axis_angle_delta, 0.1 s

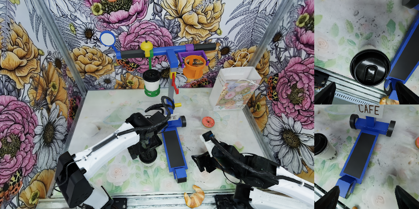R 166 -133 188, 61 39 -69, 46 -88 -9, 86. L 199 117 167, 11 3 -99, 46 -89 2, 93. Camera -109 72 860, 64 -2 -77, -3 -100 0

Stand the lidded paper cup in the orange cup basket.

right position: 0.0 2.9 0.0; rotation: 0.68 -0.73 -0.11 7.6; gripper: 8.6
left position: 0.2 2.7 1.5; rotation: 0.22 -0.60 -0.77 6.6; gripper: 9.4
